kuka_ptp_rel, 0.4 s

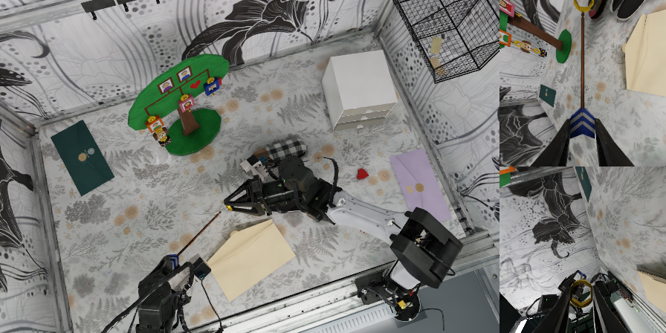R joints 35 100 54 25 -47 93, 302 55 181, 11 97 -23, -33 -19 -93, 31. L joints -24 38 43 -51 -4 50, 205 232 191, 67 -19 -71, -72 -38 -58, 31. Camera 116 69 1112, 27 -9 -96, -31 -95 0

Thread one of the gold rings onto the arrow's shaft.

R: PTP_REL {A1 1.52, A2 0.69, A3 0.35, A4 0.69, A5 1.40, A6 0.62}
R: GRIP(0.2)
L: GRIP(0.0)
